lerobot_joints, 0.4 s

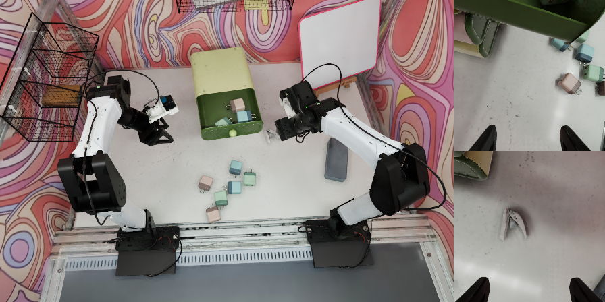R joints 23 85 63 -45 6 3, 321 -176 133, 41 10 -91, 32 -95 5, 71. L joints 5 90 78 -76 37 72, 288 225 188, 8 -60 -80, -94 -32 14, 58. Camera -188 39 933, 47 0 -88, -4 -100 -2
{"right_j1.pos": 23.4, "right_j2.pos": 84.6, "right_j3.pos": 63.1, "right_j4.pos": -44.7, "right_j5.pos": 5.7, "right_j6.pos": 3.2, "right_grip.pos": 75, "left_j1.pos": 4.9, "left_j2.pos": 89.6, "left_j3.pos": 77.9, "left_j4.pos": -75.7, "left_j5.pos": 37.1, "left_j6.pos": 72.3, "left_grip.pos": 61}

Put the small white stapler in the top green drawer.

{"right_j1.pos": 24.1, "right_j2.pos": 85.8, "right_j3.pos": 52.8, "right_j4.pos": -28.9, "right_j5.pos": 2.3, "right_j6.pos": 1.9, "right_grip.pos": 74, "left_j1.pos": 4.9, "left_j2.pos": 89.6, "left_j3.pos": 77.9, "left_j4.pos": -75.7, "left_j5.pos": 37.1, "left_j6.pos": 72.3, "left_grip.pos": 61}
